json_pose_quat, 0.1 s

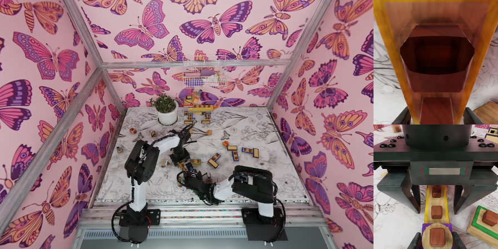R 225 72 44, 80 45 -39, 49 -87 0, 31. L 274 100 23, -17 -11 -98, 49 -87 1, 53. Camera -121 59 908, 62 1 -79, -1 -100 -2
{"right": {"position": [0.225, 0.072, 0.044], "rotation": [0.140, -0.805, -0.213, -0.536], "gripper": 0.031}, "left": {"position": [0.274, 0.100, 0.023], "rotation": [0.031, 0.962, 0.252, -0.097], "gripper": 0.053}}

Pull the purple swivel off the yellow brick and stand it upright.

{"right": {"gripper": 0.000}, "left": {"position": [0.276, 0.098, 0.022], "rotation": [0.033, 0.963, 0.250, -0.095], "gripper": 0.054}}
